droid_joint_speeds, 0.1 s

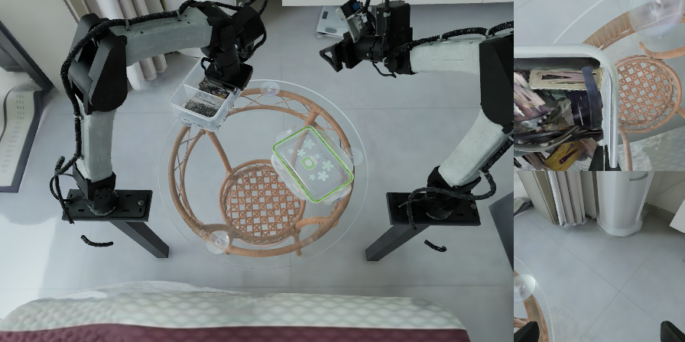R joints 23 96 52 12 -18 -10, 410 -174 130, 63 59 -51, 68 -74 -2, 89. L joints -48 117 97 -62 -3 -24, 292 93 87, 13 -6 -99, -41 -91 0, 2. Camera -294 8 811, 44 2 -90, 2 -100 -2

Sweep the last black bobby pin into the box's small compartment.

[0.00, 0.02, 0.02, -0.05, 0.01, 0.00, 0.05, -0.51, 0.03, 0.06, 0.02, 0.15, 0.64, 1.00]
